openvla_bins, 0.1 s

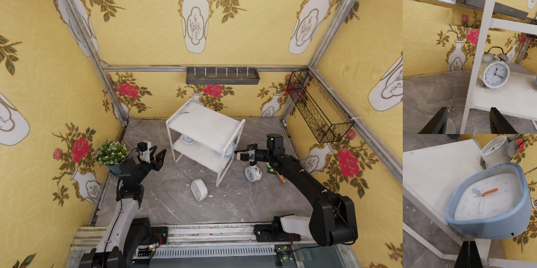R 180 93 830, -82 -4 58, 2 -100 -5, 0. L -196 74 781, 43 -64 63, 90 24 -37, 50. Camera 894, 1 -64 -77

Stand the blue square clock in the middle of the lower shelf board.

125 127 129 128 128 128 0 128 128 128 128 128 128 139
